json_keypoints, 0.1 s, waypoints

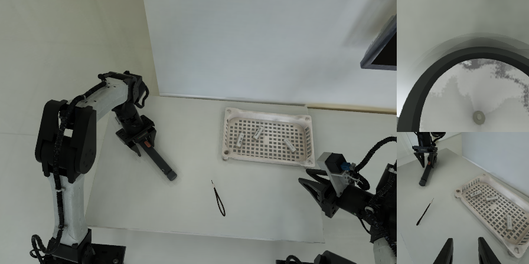R 210 -236 197, 56 68 -48, 76 -65 -1, 28. L 327 197 22, -32 -27 -91, 72 -69 -4, 46. Camera -45 18 874, 46 2 -89, 8 -100 2
{"right": {"points": [142.1, -317.5, 254.2, 191.3, -221.0, 197.3, 228.0, -252.0, 196.7]}, "left": {"points": [364.7, 229.6, 130.5, 350.6, 173.9, 20.1, 302.9, 219.7, 22.9]}}

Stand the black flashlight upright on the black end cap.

{"right": {"points": [142.1, -316.7, 254.4, 191.6, -220.7, 196.9, 227.8, -251.6, 196.3]}, "left": {"points": [364.2, 225.0, 128.8, 353.5, 168.8, 18.4, 306.3, 214.3, 19.2]}}
